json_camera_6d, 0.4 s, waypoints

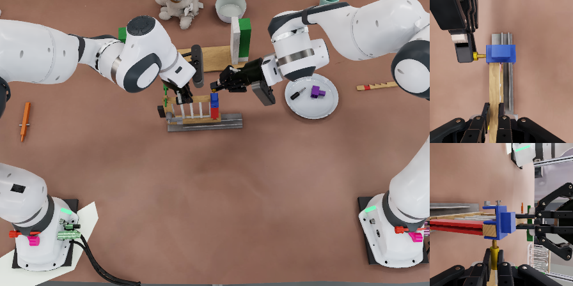R 2 -179 1266, -90 27 35, -43 -35 -83, 12. L -81 -142 1240, 26 38 89, 5 91 -41, 14. Camera 1232, -1 -41 -91
{"right": {"position": [0.002, -0.179, 1.266], "rotation": [0.098, 0.899, -0.428, -0.431, -0.349, -0.832], "gripper": 0.012}, "left": {"position": [-0.081, -0.142, 1.240], "rotation": [0.963, -0.155, -0.221, 0.053, 0.911, -0.409], "gripper": 0.014}}

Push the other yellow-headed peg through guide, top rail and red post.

{"right": {"position": [0.002, -0.170, 1.262], "rotation": [0.096, 0.900, -0.425, -0.432, -0.347, -0.832], "gripper": 0.000}, "left": {"position": [-0.081, -0.141, 1.240], "rotation": [0.962, -0.156, -0.223, 0.053, 0.912, -0.407], "gripper": 0.000}}
